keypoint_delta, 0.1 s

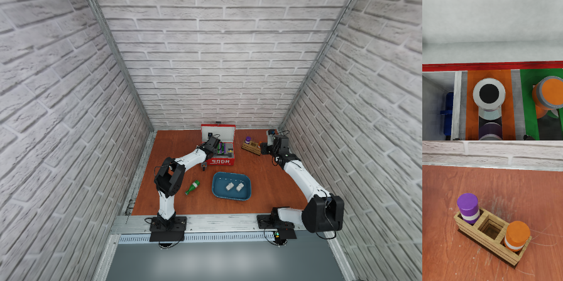R 344 687 527, -5 58 82, 100 0 6, 47. L -2 785 570, 2 71 71, 100 1 -4, 40. Camera 906, 0 77 63, 100 0 0

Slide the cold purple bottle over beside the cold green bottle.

R500500500495500500504500501 L499504500505500499496501499
